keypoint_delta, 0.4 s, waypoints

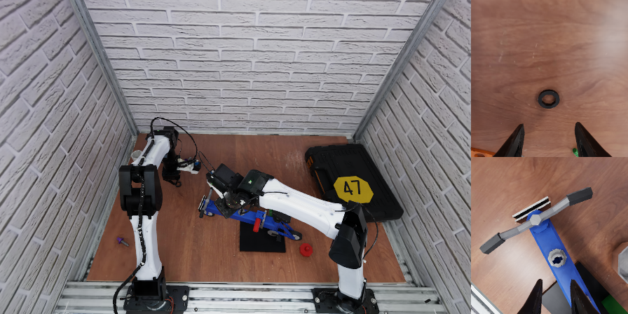R -20 726 374, -28 91 30, 72 -1 69, 28. L -243 836 556, 0 100 -1, 8 -1 -100, 50. Camera 891, 1 78 63, 100 -2 0

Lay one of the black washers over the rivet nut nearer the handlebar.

R499503501498502495505501501 L502531499500500507504499498
